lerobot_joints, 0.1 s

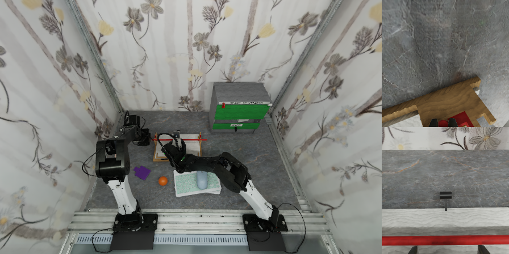R joints 59 138 96 9 53 28, 416 128 90, 94 2 -34, 2 -100 -1, 45. L joints 6 111 75 -28 18 -87, 446 303 58, 41 -25 -87, 91 4 42, 10. Camera -107 61 878, 63 -1 -78, 0 -100 2
{"right_j1.pos": 58.9, "right_j2.pos": 137.7, "right_j3.pos": 96.4, "right_j4.pos": 9.0, "right_j5.pos": 52.5, "right_j6.pos": 27.7, "right_grip.pos": 48, "left_j1.pos": 5.8, "left_j2.pos": 111.3, "left_j3.pos": 74.8, "left_j4.pos": -27.8, "left_j5.pos": 17.9, "left_j6.pos": -87.5, "left_grip.pos": 10}

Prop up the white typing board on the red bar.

{"right_j1.pos": 58.9, "right_j2.pos": 137.7, "right_j3.pos": 96.4, "right_j4.pos": 9.0, "right_j5.pos": 52.5, "right_j6.pos": 27.7, "right_grip.pos": 47, "left_j1.pos": 5.5, "left_j2.pos": 111.0, "left_j3.pos": 81.0, "left_j4.pos": -34.7, "left_j5.pos": 17.9, "left_j6.pos": -87.2, "left_grip.pos": 0}
